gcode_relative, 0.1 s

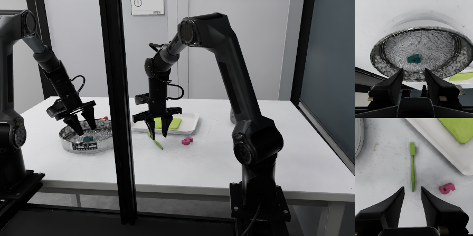R 277 -26 46, 0 -1 -100, 56 -83 0, 34. L 285 225 51, -18 -47 -87, 94 -35 0, 52. Camera -580 -208 442, 92 13 -36, 13 -99 -1

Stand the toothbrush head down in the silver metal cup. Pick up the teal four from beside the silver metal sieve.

T1 G91 G1 X0.0 Y0.0 Z0.0 A0.0 B0.0 C0.0 S35.6
T2 G91 G1 X-0.3 Y0.4 Z-0.8 A-0.1 B0.3 C0.2 S53.4
